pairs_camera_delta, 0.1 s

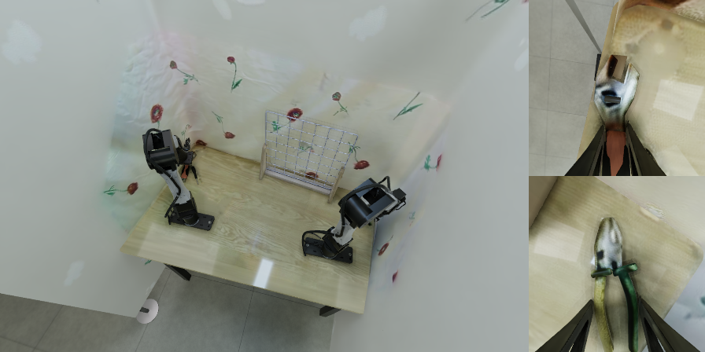R 450 173 1073, -5 27 96, 99 -14 9, 56. L -415 -72 1252, 3 28 96, 100 6 -5, 26. Camera 989, 0 -58 -81

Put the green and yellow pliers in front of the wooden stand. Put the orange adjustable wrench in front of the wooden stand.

R: position x=-4 y=+4 z=+1 rotation rx=-1.0 ry=-0.5 rz=+0.4 grip=-41 | L: position x=+0 y=+3 z=-1 rotation rx=-0.9 ry=-0.3 rz=-0.4 grip=-26
